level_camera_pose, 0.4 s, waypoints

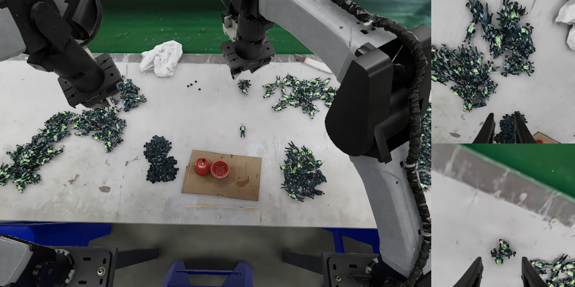R 56 505 382, -4 100 8, 93 1 37, 45. L -227 455 280, 4 99 13, 86 -10 50, 23. Camera 548, -2 93 36, 100 2 0
R514626345496600508593501537045 L443614320504599513586490550023

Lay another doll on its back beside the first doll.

R515631344499600503595500531045 L443614320504599513586491550023
